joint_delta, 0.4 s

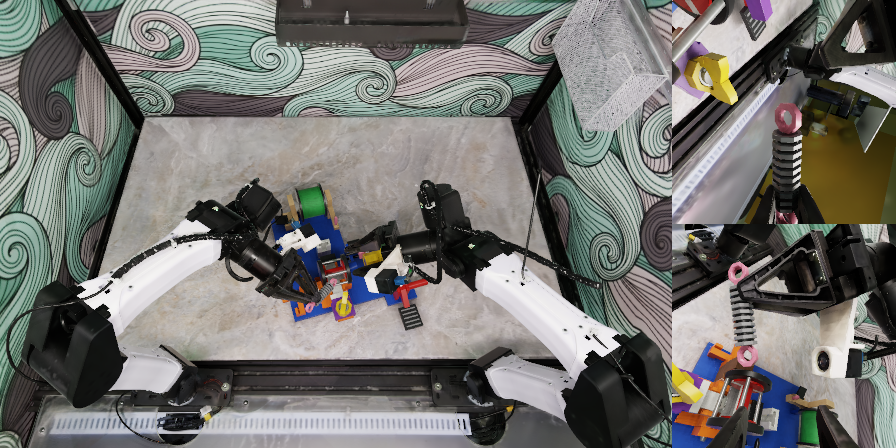R joints 28 71 46 -21 -56 -89, 199 -41 216, -3 92 -40, 63 32 70, 46. L joints -32 84 60 -60 64 -18, 132 37 204, -44 -78 -45, -7 -47 88, 16. Camera -90 0 890, 48 -1 -88, 0 -100 1

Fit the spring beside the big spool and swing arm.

R500500500500500500499 L542516478617591313484
